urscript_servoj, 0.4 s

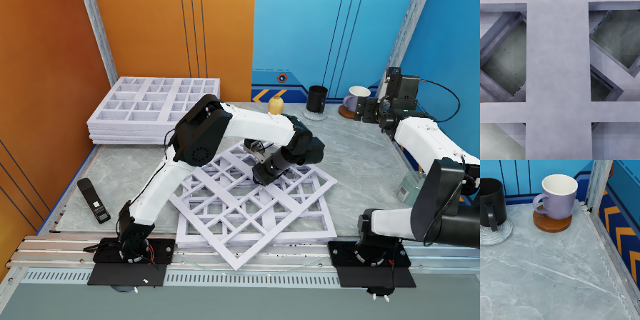R joints -8 55 43 -12 6 0, 334 -369 241, 89 -23 -39, -23 -97 4, 93. L joints -67 130 106 -77 -29 -114, 228 -28 53, 39 35 -85, 69 -72 2, 32. Camera -385 33 676, 74 0 -67, 1 -100 1
servoj([-0.1367, 0.9544, 0.7473, -0.2013, 0.1099, 0.0004]) # right
rq_move(0) # right
servoj([-1.1765, 2.2615, 1.8507, -1.3519, -0.5101, -1.9912]) # left
rq_move(167) # left

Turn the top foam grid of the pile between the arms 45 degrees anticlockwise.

servoj([-1.1641, 2.2721, 1.8464, -1.3674, -0.4968, -2.0068]) # left
rq_move(91) # left
